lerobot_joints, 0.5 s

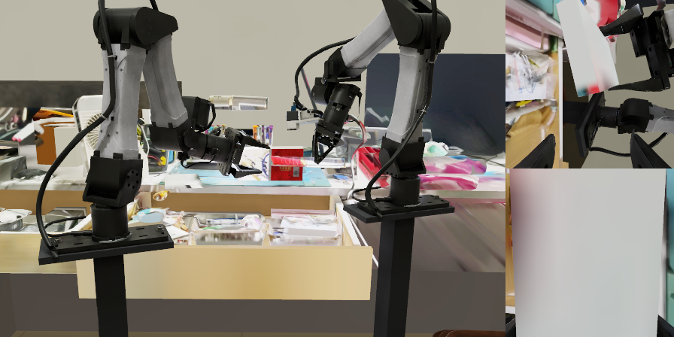R joints 9 83 50 -58 -26 -54, 209 -203 89, -7 44 -90, 88 -39 -26, 86. L joints -46 101 28 52 42 -70, 191 -47 105, 1 -97 -26, -10 -26 96, 55. Camera -878 355 354, 92 -33 -23, -34 -94 0
{"right_j1.pos": 8.8, "right_j2.pos": 82.8, "right_j3.pos": 50.5, "right_j4.pos": -58.4, "right_j5.pos": -25.8, "right_j6.pos": -54.1, "right_grip.pos": 94, "left_j1.pos": -45.7, "left_j2.pos": 100.9, "left_j3.pos": 28.5, "left_j4.pos": 51.7, "left_j5.pos": 42.3, "left_j6.pos": -69.8, "left_grip.pos": 60}

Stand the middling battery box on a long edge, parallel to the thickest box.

{"right_j1.pos": 8.8, "right_j2.pos": 82.8, "right_j3.pos": 50.5, "right_j4.pos": -58.4, "right_j5.pos": -25.8, "right_j6.pos": -54.1, "right_grip.pos": 50, "left_j1.pos": -68.1, "left_j2.pos": 108.3, "left_j3.pos": 29.9, "left_j4.pos": 63.8, "left_j5.pos": -10.9, "left_j6.pos": -101.2, "left_grip.pos": 59}
